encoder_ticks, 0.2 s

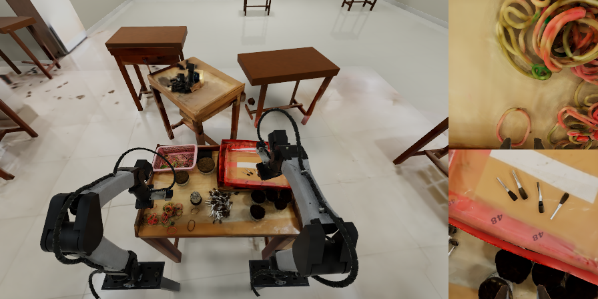R joints 3 83 77 -63 -6 -14, 321 -237 186, 34 12 -93, 31 -95 -1, 22. L joints -2 94 55 -53 0 80, 260 260 34, -2 0 -100, -99 -14 2, 18. Camera -81 -69 816, 65 -1 -76, -1 -100 0
2077,2993,2919,1327,1981,1886,22,2025,3112,2674,1449,2048,2958,18

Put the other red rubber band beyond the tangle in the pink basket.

2077,2993,2919,1327,1981,1886,22,2032,3090,2661,1446,2045,3003,19
